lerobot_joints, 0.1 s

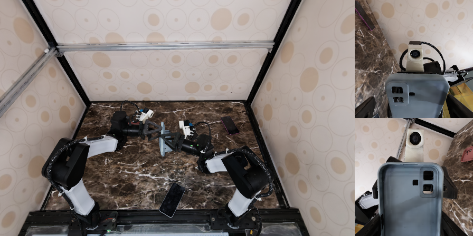R joints 30 96 32 72 -41 77, 295 -4 223, 31 95 10, 33 -1 -95, 74. L joints -19 103 53 42 72 -65, 330 19 228, -3 -100 -4, -32 -2 95, 95. Camera -133 -62 885, 64 0 -77, -1 -100 0
{"right_j1.pos": 30.1, "right_j2.pos": 96.4, "right_j3.pos": 31.6, "right_j4.pos": 72.2, "right_j5.pos": -41.3, "right_j6.pos": 76.6, "right_grip.pos": 78, "left_j1.pos": -18.6, "left_j2.pos": 102.8, "left_j3.pos": 53.2, "left_j4.pos": 42.3, "left_j5.pos": 72.4, "left_j6.pos": -65.0, "left_grip.pos": 100}

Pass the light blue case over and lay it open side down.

{"right_j1.pos": 30.1, "right_j2.pos": 96.4, "right_j3.pos": 31.6, "right_j4.pos": 72.2, "right_j5.pos": -41.3, "right_j6.pos": 76.6, "right_grip.pos": 66, "left_j1.pos": -19.4, "left_j2.pos": 102.9, "left_j3.pos": 52.7, "left_j4.pos": 44.4, "left_j5.pos": 70.5, "left_j6.pos": -66.3, "left_grip.pos": 100}
